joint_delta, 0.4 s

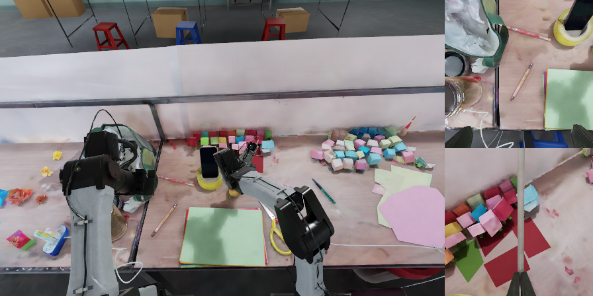R joints 33 111 80 -15 48 51, 475 -78 157, 78 -39 -49, -53 -83 -18, 4. L joints 12 77 98 -85 6 11, 272 271 314, 45 -1 -89, 1 -100 1, 92. Camera -78 12 860, 67 1 -74, -1 -100 -2

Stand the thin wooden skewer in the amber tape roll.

R508521466520503508497
